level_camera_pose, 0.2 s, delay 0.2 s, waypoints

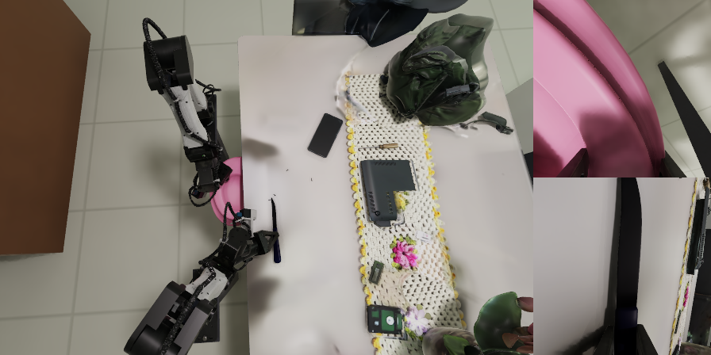R 23 879 33, 74 56 36, 56 -82 11, 17. L -169 945 250, 11 99 -6, -83 12 54, 51. Camera 897, 0 97 25, 100 0 0
R506720258574556536556418511017 L458736312511599494417512554051

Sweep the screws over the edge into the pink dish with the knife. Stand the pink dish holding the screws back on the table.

R493720261571556542557419512000 L458736312511599494416512553013
